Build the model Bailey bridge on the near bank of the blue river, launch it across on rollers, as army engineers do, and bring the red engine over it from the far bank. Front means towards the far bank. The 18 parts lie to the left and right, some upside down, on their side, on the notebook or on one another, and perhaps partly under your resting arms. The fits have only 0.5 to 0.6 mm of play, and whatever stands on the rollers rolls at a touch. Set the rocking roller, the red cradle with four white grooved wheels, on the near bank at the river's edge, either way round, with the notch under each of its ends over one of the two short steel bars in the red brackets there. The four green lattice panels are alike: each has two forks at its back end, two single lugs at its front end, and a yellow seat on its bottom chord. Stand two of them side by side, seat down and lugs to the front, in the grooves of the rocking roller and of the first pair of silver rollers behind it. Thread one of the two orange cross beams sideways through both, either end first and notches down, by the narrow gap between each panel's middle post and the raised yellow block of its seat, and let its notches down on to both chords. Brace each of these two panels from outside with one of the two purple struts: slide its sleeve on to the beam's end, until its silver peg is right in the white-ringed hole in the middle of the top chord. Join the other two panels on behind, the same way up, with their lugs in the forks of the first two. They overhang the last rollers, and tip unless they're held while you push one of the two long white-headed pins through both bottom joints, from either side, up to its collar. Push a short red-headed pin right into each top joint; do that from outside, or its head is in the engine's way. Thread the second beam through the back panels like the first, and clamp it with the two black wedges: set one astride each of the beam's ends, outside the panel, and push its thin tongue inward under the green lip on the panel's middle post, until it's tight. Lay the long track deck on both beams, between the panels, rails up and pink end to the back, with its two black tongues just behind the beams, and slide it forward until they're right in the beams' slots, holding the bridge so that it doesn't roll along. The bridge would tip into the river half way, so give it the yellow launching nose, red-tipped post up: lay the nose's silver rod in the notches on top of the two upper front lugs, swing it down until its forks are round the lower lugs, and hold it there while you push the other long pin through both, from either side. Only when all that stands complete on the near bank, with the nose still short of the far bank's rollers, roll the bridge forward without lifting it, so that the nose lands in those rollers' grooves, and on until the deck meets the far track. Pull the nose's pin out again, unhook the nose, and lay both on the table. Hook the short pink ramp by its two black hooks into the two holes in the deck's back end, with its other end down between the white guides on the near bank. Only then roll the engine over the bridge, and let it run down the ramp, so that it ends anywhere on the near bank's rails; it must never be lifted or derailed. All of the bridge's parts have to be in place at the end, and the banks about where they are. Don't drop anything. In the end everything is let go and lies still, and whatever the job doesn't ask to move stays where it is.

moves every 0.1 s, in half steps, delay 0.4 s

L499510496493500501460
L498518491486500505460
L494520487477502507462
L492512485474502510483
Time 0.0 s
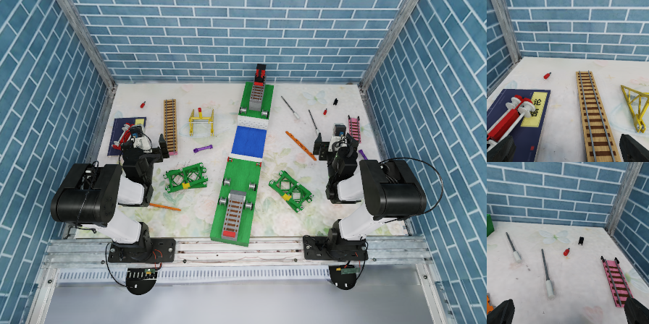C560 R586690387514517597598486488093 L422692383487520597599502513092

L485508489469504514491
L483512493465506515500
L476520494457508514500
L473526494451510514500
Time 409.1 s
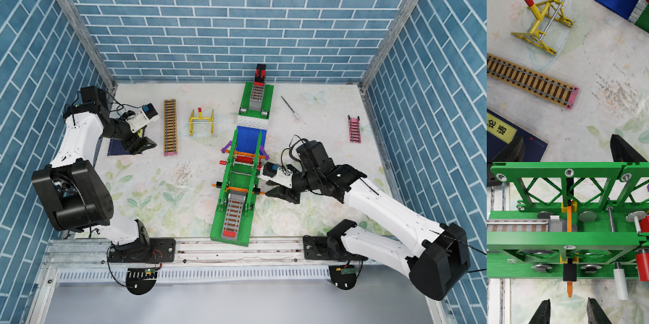C560 R523687331429569511516501599032 L428681375545580540553512416076

L468514539514446498500
L471516536517444495500
L478514535519446494500
L484516533520446493500
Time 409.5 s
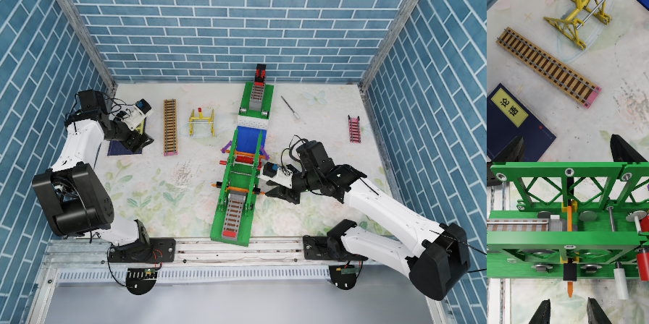C560 R524687331429569511516501599032 L423684380534578552572514432076

L485512534523446493500
L492516531526444490500
L497516527528444489500
L504518523529444488500
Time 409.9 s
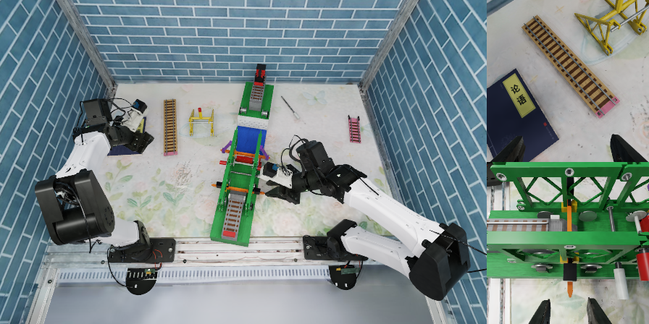C560 R524687331429569511516501599032 L420688383523574563587514452076

L510518521533442487500
L521522511533444487500
L527526503535446485500
L511508509530456489500
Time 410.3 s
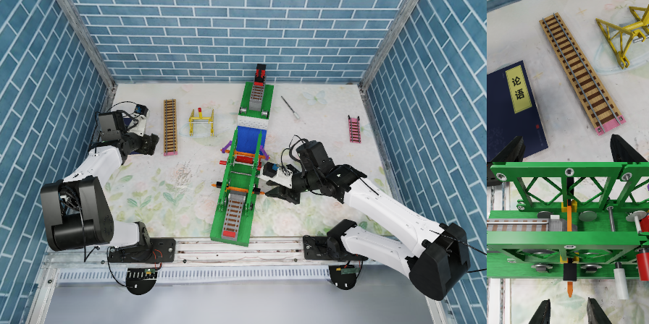C560 R524687331429569511516501599032 L422694384511569571596511474076

L507508508526460490500
L505508506520466493500
L510520494516470494500
L508520493511478498500
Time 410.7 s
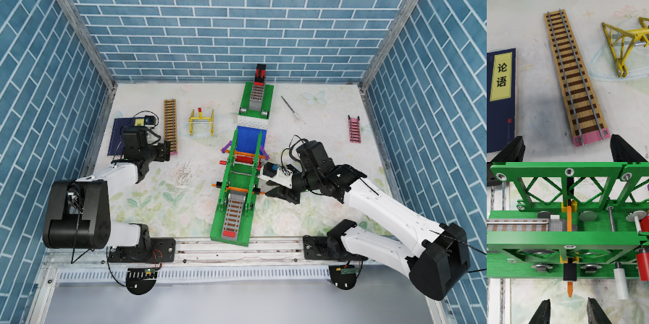C560 R524687331429569511516501599032 L430702382502562578600506492076

L500516494510478499500
L497512497508482501500
L499514493507484502500
L498516491504486502500
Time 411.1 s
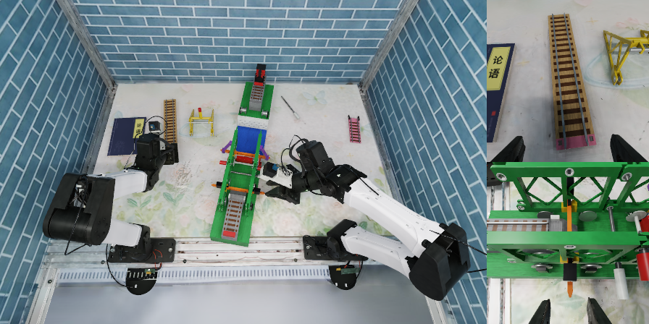C560 R524687331429569511516501599032 L435704381496557582600501504076

L498516491504486502500
L498516491503488503500
L496518490503490503500
L495518488501490504500
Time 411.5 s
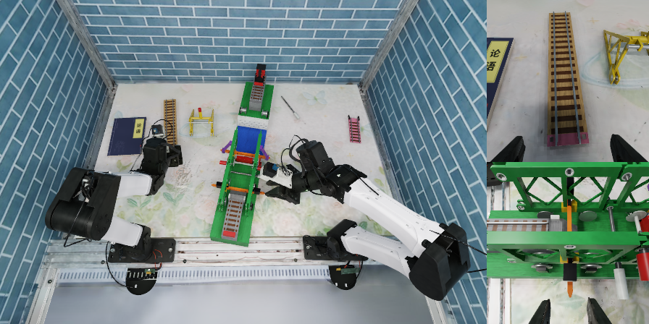C560 R524687331429569511516501599032 L437706380494555583600499508076

L492514491501490504500
L490508495502492506500
L489506496502492506500
L488508495502492506500
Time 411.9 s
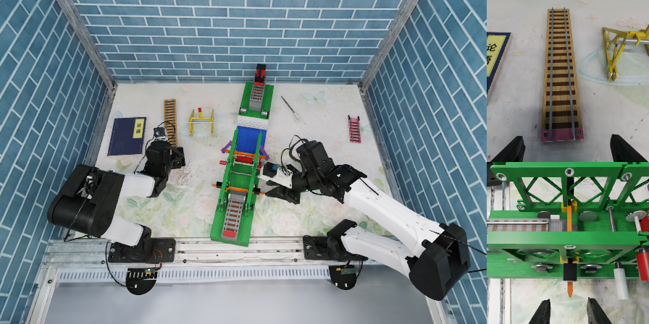C560 R524687331429569511516501599032 L438708379493555583600498509076

L488510495501492504500
L488510495500492506500
L492508497501494504500
L493502498
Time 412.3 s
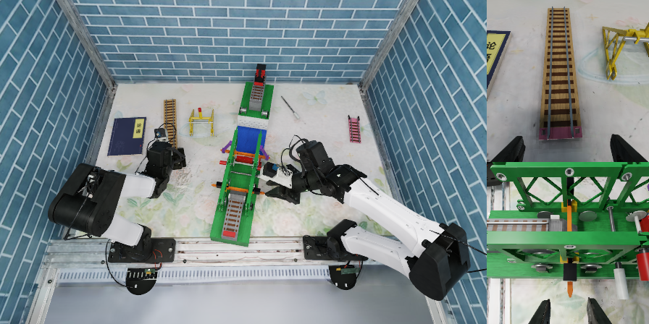C560 R524687331429569511516501599032 L439708379493554584599498510076

L496500498
hold
hold
hold
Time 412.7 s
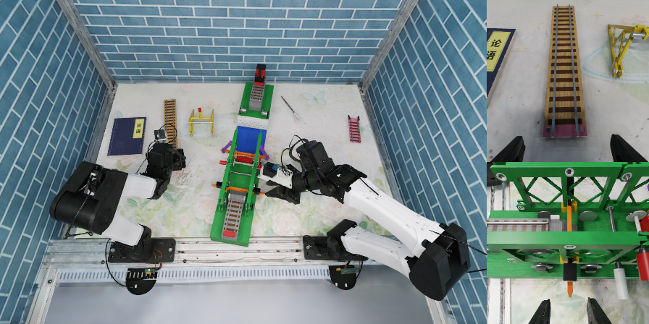C560 R524687331429569511516501599032 L438709378489554584599500513076

hold
L501500504
L501502510503500500500
L499512514
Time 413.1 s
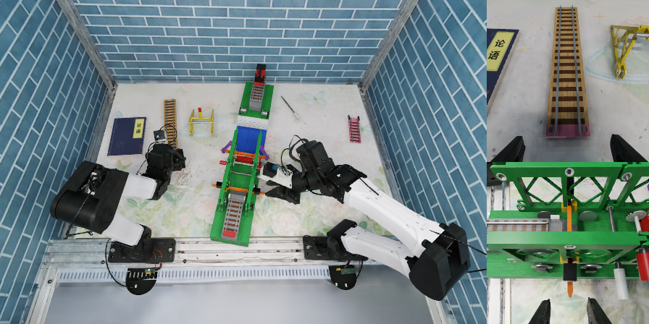C560 R524687331429569511516501599032 L437709378488553584599501514076

L499520517
L497520518
L499516520
L497512521
L497510521
L500502518
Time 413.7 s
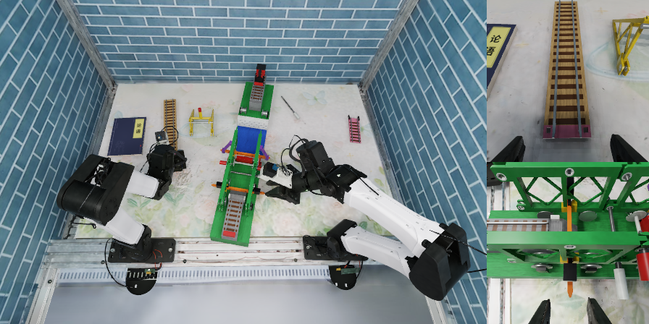C560 R524687331429569511516501599032 L437713379488554583599501514076

L502500517
L502500517
L500506516
L500506516
